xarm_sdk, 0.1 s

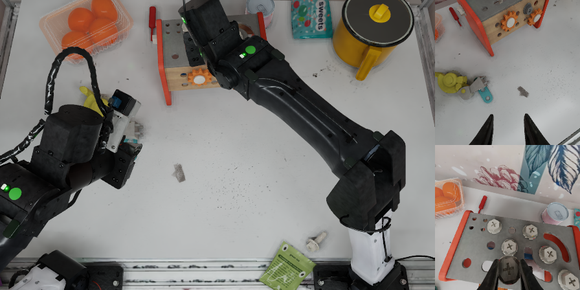R 480 26 225, 75 17 -64, 24 -97 2, 22. L 239 165 228, 54 -33 -78, -51 -86 1, 32. Camera 12 10 876, 33 -1 -94, 0 -100 1
right.set_servo_cartesian([479.7, 25.9, 224.7, 178.0, -50.2, 15.6])
right.set_gripper_position(203)
left.set_servo_cartesian([238.5, 164.8, 228.4, 179.2, -38.8, -30.0])
left.set_gripper_position(294)

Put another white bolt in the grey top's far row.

right.set_servo_cartesian([492.7, 22.9, 246.4, 180.4, -54.5, 11.7])
right.set_gripper_position(0)
left.set_servo_cartesian([238.3, 164.7, 228.2, 179.2, -38.8, -30.0])
left.set_gripper_position(293)
